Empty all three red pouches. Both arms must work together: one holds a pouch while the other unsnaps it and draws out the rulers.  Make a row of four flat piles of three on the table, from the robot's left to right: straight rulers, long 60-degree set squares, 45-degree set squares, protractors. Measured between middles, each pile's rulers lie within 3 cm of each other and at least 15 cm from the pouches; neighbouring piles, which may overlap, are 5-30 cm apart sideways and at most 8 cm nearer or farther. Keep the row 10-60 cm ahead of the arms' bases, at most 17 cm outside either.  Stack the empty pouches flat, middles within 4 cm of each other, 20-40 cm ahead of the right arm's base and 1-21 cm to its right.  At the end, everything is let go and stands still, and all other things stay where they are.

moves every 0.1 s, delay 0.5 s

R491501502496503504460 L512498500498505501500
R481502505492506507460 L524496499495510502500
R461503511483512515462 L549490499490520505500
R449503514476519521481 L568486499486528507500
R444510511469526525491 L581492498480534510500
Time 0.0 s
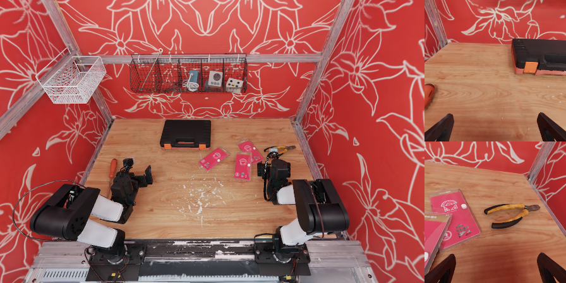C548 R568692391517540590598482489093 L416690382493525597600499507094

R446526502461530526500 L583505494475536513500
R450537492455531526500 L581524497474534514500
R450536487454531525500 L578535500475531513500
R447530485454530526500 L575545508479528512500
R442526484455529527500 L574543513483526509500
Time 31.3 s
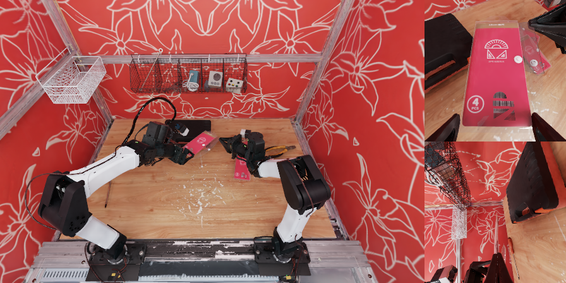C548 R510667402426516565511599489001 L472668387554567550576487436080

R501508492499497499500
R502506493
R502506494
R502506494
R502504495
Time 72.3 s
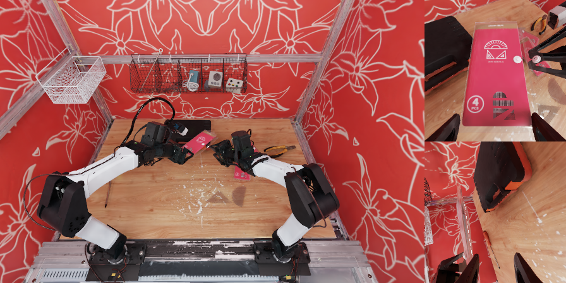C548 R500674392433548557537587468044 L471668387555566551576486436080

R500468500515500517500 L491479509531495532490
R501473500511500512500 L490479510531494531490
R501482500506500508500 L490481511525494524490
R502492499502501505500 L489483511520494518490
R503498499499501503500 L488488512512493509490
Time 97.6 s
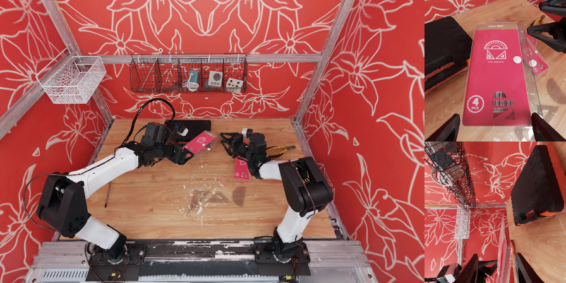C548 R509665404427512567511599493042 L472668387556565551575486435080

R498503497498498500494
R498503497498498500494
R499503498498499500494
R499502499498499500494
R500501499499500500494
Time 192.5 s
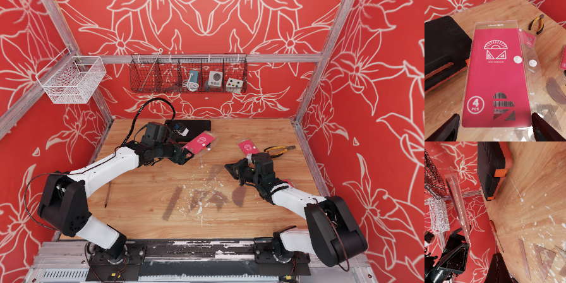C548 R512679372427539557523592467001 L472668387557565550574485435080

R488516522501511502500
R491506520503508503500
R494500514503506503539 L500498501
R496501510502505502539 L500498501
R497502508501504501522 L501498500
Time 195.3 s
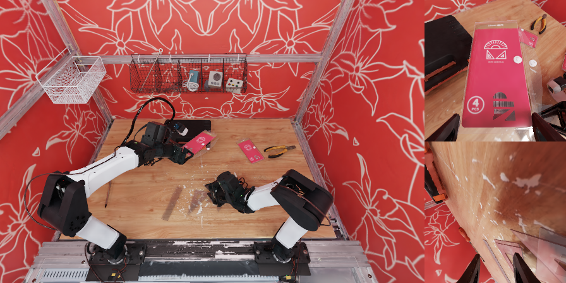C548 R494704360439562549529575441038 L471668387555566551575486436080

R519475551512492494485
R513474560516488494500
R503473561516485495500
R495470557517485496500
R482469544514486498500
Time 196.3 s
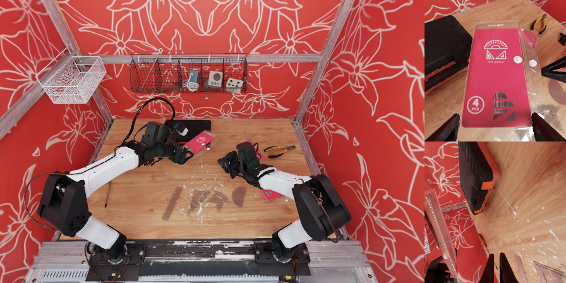C548 R506680386438552559533585459008 L471668387555566551575486436080

R497500498500496499530
R497501498501497500530
R497499498501497500516
R497497498502497500500
R497497498502497500500
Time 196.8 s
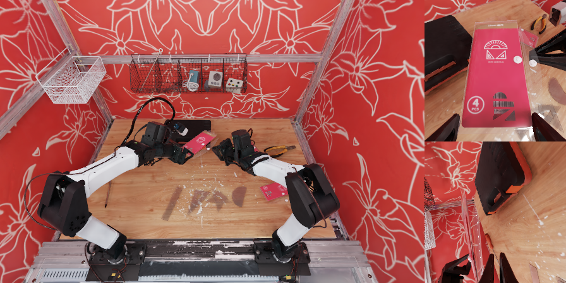C548 R500673394435548559535588467008 L471668387555566551575486436080

R497497499
R498497499
R499497500
R499498500
R499498501
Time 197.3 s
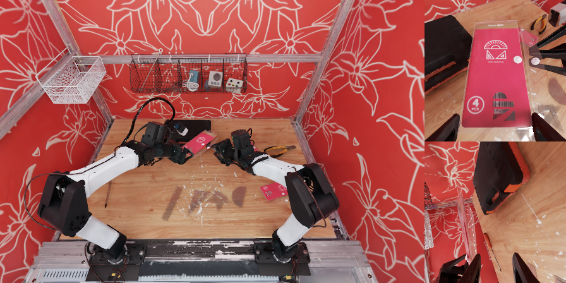C548 R500673393435549558536587467037 L471668387555566551575486436080

R499498501
R500498501
R500498501
R500498501
R500498501
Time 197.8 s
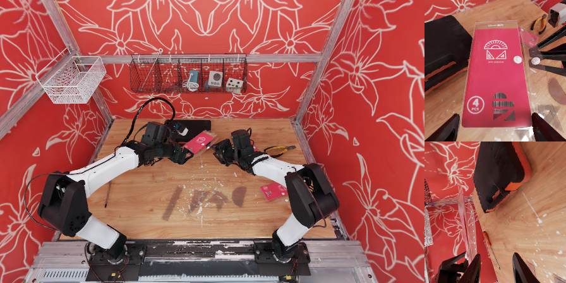C548 R499673393434549557537587468037 L471668387555566551575486436080

R500498501
R500498501
hold
hold
hold
R500499501500500501505
R500499501500500501505
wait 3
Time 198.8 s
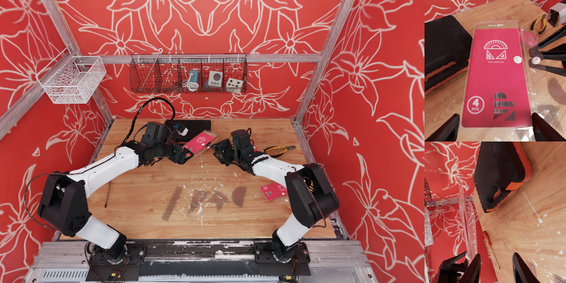C548 R499673393434549557537587468037 L471668387555566551575486436080

hold
hold
hold
hold
hold
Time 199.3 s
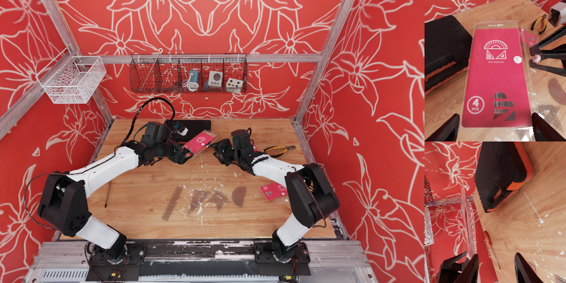C548 R499673393433548557537588469042 L471668387555566551576486436080

hold
hold
R501502499
R501502499
R501502499
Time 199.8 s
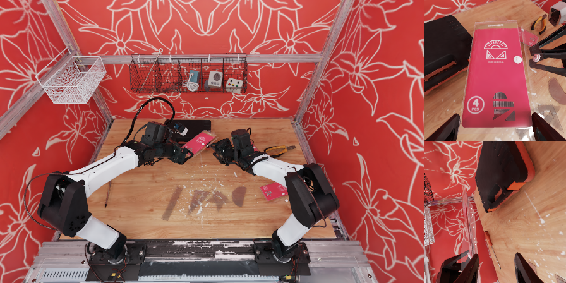C548 R499672393433548557536588469042 L471668387555566551576486436080

R501502499
R501502499
R501502500
R501502500
R505503495
R510504491
R517503484502500502512 L501499499503500503490
R523499479504500504512 L501497499506500506490
R519486482512500511506 L501491499515500516490
R511473487518500517500 L499485500523499525490
R504469492521499520500 L497479501529499530490
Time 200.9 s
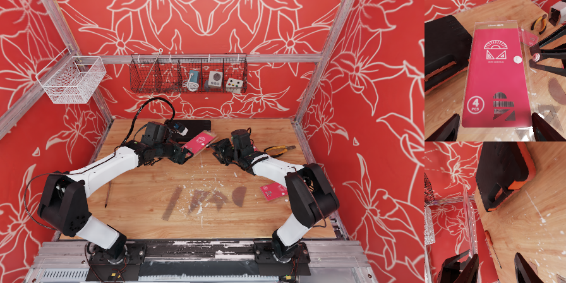C548 R499672393433548557536588469042 L471668387555566551575486436080

R502466496521499520500 L493473503533497532490
R500467499517500516500 L490472505533496532490
R500472500513500511500 L489473507532494531490
R500482499509500507500 L489476508528494526490
R501491497505499504500 L488478508525494522490
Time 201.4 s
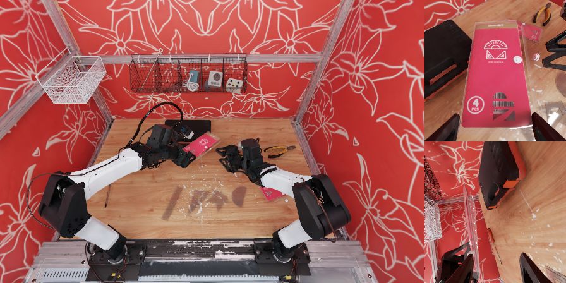C548 R506674386430539560528592473053 L475668385548568555573504432080

R501498496 L487482508518493514490
R502501497 L487488506513494509490
R502502498 L487494505505494502490
R501501499 L488498504499495496490
L489504505488496484490
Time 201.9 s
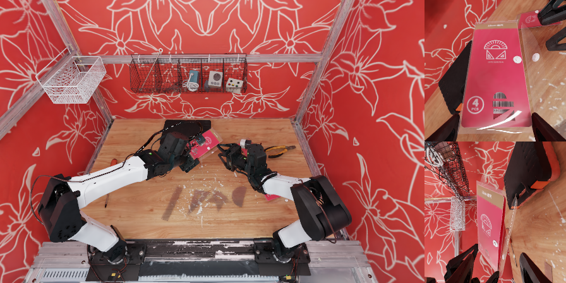C548 R506666387426517565513598489053 L478663383528560575560550438080

L489511504478496473490
L489514504470496464490
L495514501466498458490
L501512498468500460490
L506511496470501464490
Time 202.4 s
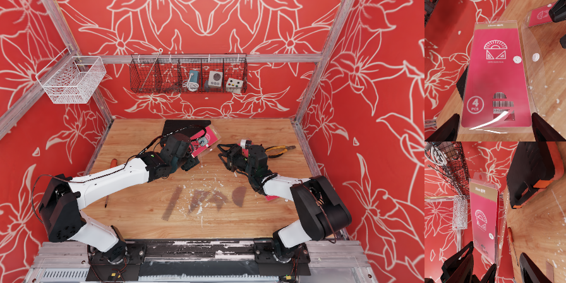C548 R506665386425515564511599490053 L477661384523555580557559443080

R498501502 L510510493478502475490
R495501504 L510506493485502484490
R487503512 L507501494492501490490
R479504520 L503500497496500494490
R475501524 L501500499497499497490
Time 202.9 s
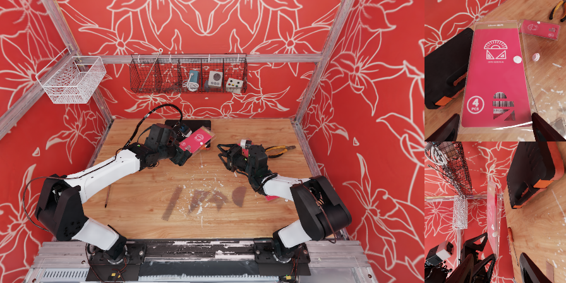C548 R506665386425515564511599490053 L470666389543566562576511436080

R477496523
R486492517503503501500 L498501501
R492492512503503501500 L498501501
R496493508502502501500 L498501501
R497493507
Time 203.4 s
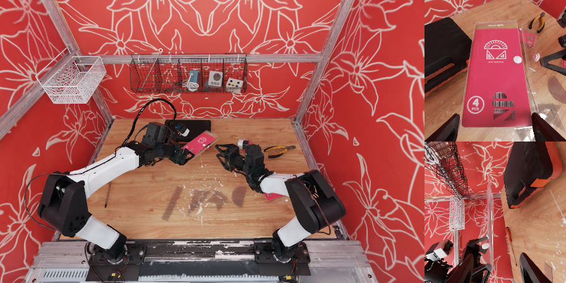C548 R503669388424518563513598488053 L472668387556566550574488434080

R497494507
R497495507
R498496505
R498499503
hold
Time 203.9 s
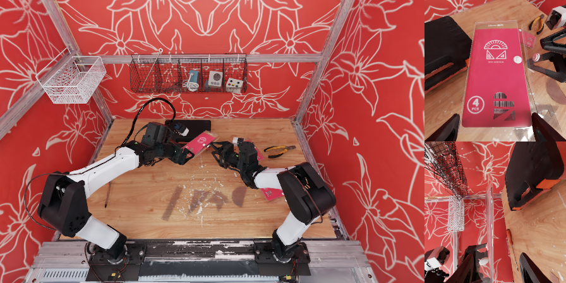C548 R499669392424517563512599489053 L472668387556566550575486435080

hold
hold
hold
hold
R503497497499500499500
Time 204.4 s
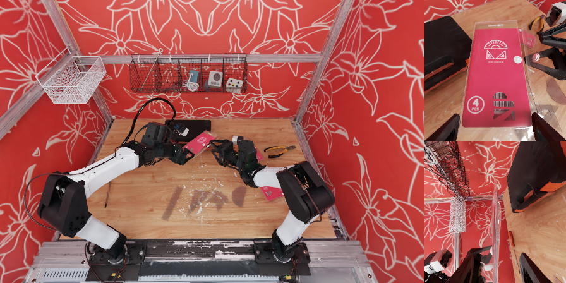C548 R498667394425516564512599490053 L472668387556566550575486435080

R507496494498500497500
R507489493491500489476
R508480492485500482476
R505471495477500472487
R504480494469500464500
R503501490461500459500
R505521486454500454500
R501537491457500458500
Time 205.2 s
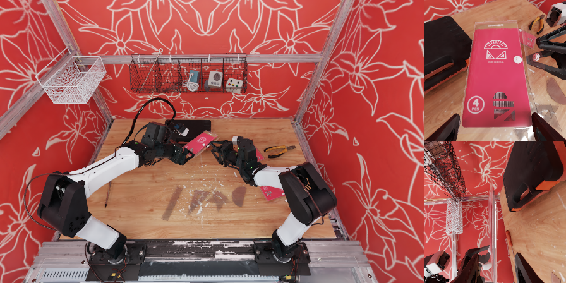C548 R498665394426521564515598485037 L472668387556566550575486435080

R498541493462500463500
R499542491471499472500
R504544487479500480500
R510537484485500486500
R510524488491500491500
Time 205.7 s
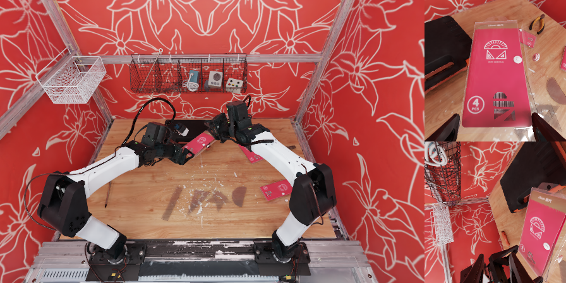C548 R492643401438556555543583464030 L472668387556566550575486435080

R509521490494500494500
R508526492496499495500
R508529491496499496500
R507524492497499497500
R507509493
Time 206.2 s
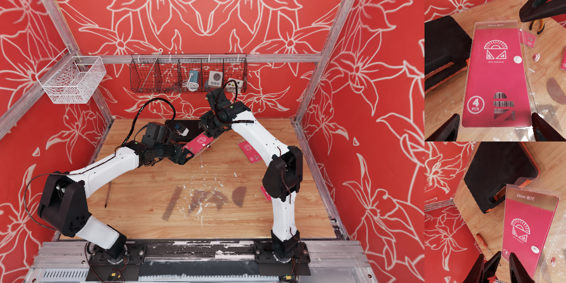C548 R488652402452577541558564449030 L472668387556566550575486435080

R508499493
R512497489
R514496486
R515495486
R514496487
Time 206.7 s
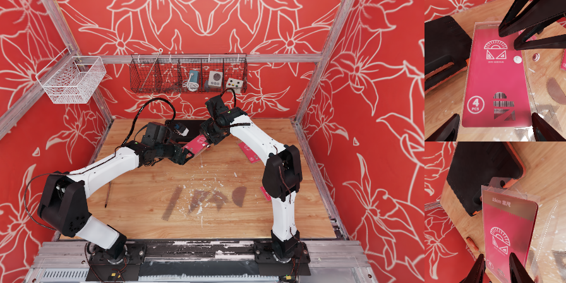C548 R489662401455581537560558446030 L472668387556566550575486435080

R511497490
R510498491
R509497493
R509497493
R509497492
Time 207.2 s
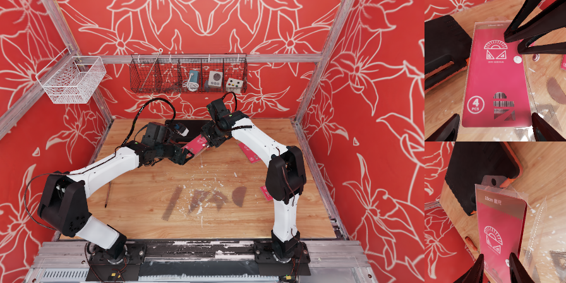C548 R490663399455581538560559446030 L472668387556566550575486435080

R509497492
R508497493
R506498495
R504501496
R502504497
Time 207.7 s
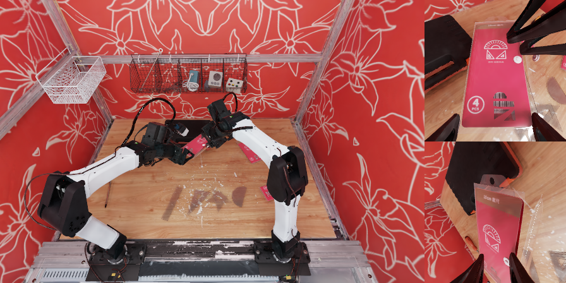C548 R491663398454580538560559447030 L472668387556566550575486435080

R501504497
R500503499
R500502499
hold
hold
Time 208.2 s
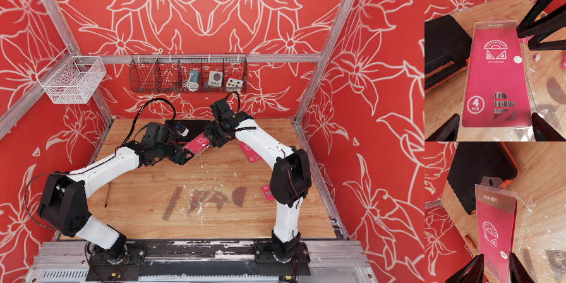C548 R493661397455580539561560448030 L472668387556566550575486435080

hold
hold
R498494502
R497488503
R497478503
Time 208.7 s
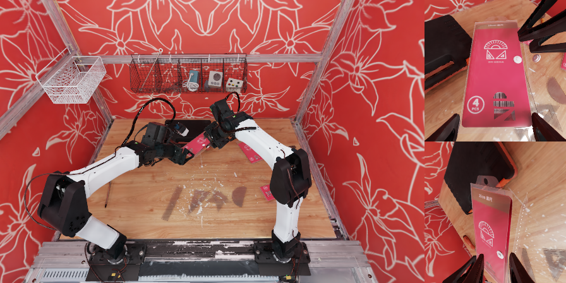C548 R493662397455581538562558447030 L472668387556566550575486435080

R496473504
R508482494
R519494483497500498500
R527501476496500497500
R528493474
R518488483
R508491491
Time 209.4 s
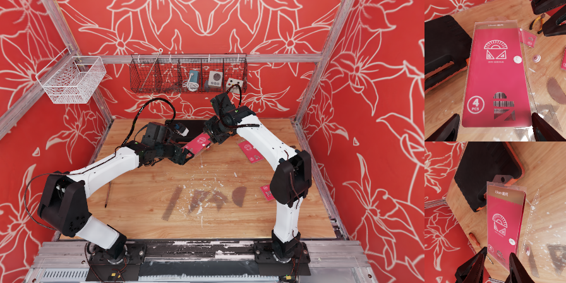C548 R493653397454579540560561449030 L472668387556566550575486435080

R501498498
R499504500
R499504500
R499504501
R499503501
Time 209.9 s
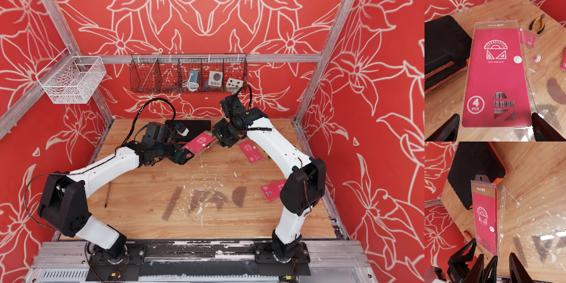C548 R502651389456581538561558447030 L472668387556566550575486435080

R499502501
R499502501
R499503501
R499502501
R499502501
R499502501
R499502501
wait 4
R503499498502500502500 L500497500505500505490
R506500495503500503500 L501494500509500510490
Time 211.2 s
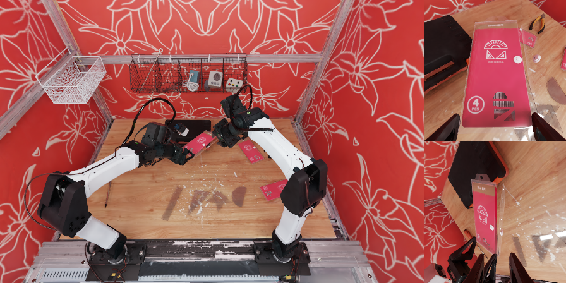C548 R502652389456581538562558447030 L472668387556566550575486435080

R508503493508500508524 L501488499518500520490
R509497493515501515524 L502481498526501528490
R506492498523501522513 L501475497530500532490
R499488505528500527500 L497472500532498533490
R494487512531500530500 L494473502531497532490
R491486515532500531500 L494474504531496531490
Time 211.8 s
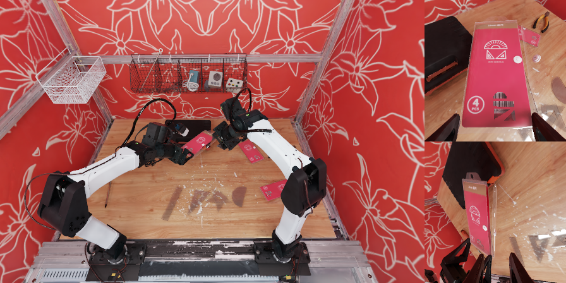C548 R503656388456583535562556446035 L472669387552567553576492435080

R491482515533501532500 L493475504528496527490
R491476514535501533500 L493478503525495523490
R492468513533500531500 L491481503518495516490
R494462512532500528500 L492483503513496510490
R494459512526500522500 L493486504507496504490
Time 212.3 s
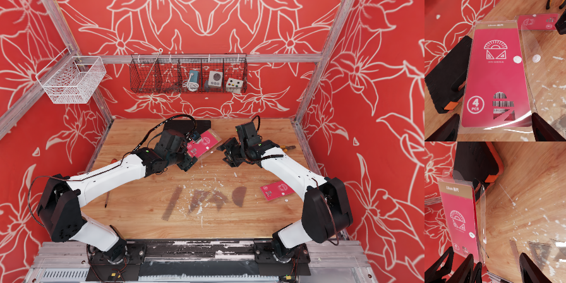C548 R508668382442566548548575455053 L476664384532563571566539436080

R496463508519500516500 L495490502503497500490
R497466506514500511500 L495496502494498490490
R499473503510500507500 L494501503486498481490
R500482501506500505500 L494507503475498469490
R501487501504500504500 L496509502469499461490
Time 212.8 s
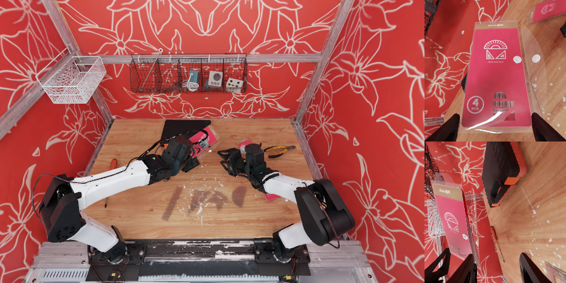C548 R507674384428533561523594476053 L476661384518552584553566447080

R501490500503500503500 L501508499466500457490
R501493500502500502500 L506509496464502455490
R500496499 L512505493470503463490
R500498499 L515504492476504470490
R495500504 L516500490484504481490
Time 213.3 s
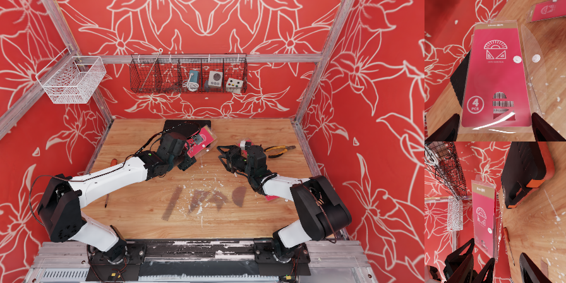C548 R506668386426519564514598487053 L472665387524560576564549441080

R490501508 L514496492491504488490
R481503517 L510495495495503493490
R474504525 L506496498497501496490
R475500523 L504496499498500498490
R482497519 L503497500
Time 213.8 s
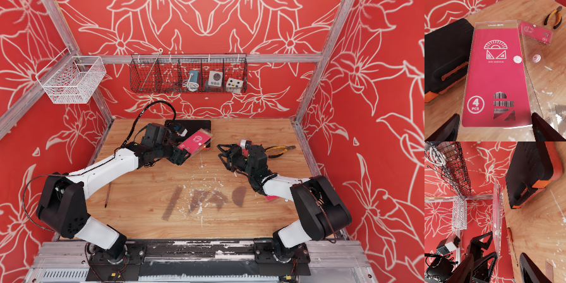C548 R506666386425516565512599489053 L469669389549567556577496437080

R491495512502502500500 L502497500
R495496509 L502497500
R496498507 L502498500
R496499506
R496499506
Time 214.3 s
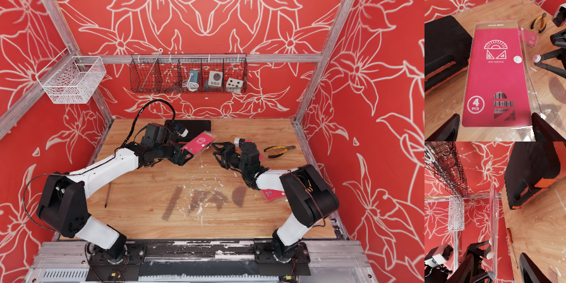C548 R500668391424517563512599488053 L471669387556566551575487435080

R496500505
R498501503
hold
hold
hold
